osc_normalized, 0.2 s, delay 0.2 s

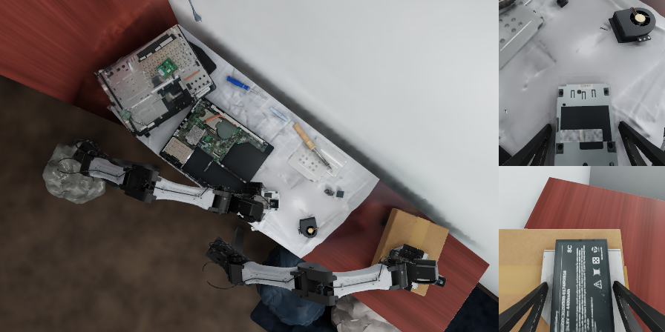R 366 -806 90, 17 -57 -80, -96 -27 -1, 94. L 248 -260 19, 33 -48 -81, -83 -56 -1, 94. Camera 282 -170 1265, 3 2 -100, 59 -81 0

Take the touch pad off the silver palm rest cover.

[-0.031, 0.108, 0.142, 0.005, 0.006, 0.013, -1.00, 0.063, 0.271, 0.064, 0.004, -0.015, 0.088, -0.99]
